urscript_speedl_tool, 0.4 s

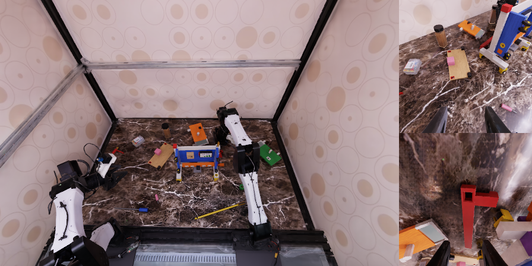R 89 810 587, -26 96 -5, 7 -3 -100, 38. L -359 685 361, 56 49 67, 76 1 -65, 47. Camera 885, -1 77 64, 100 1 0

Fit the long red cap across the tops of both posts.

speedl(in_tool([0.000, 0.000, 0.006, 0.01, 0.00, 0.00]), a=5) # right
rq_move(151) # right
speedl(in_tool([-0.005, -0.002, 0.001, 0.01, -0.02, -0.01]), a=5) # left
rq_move(128) # left
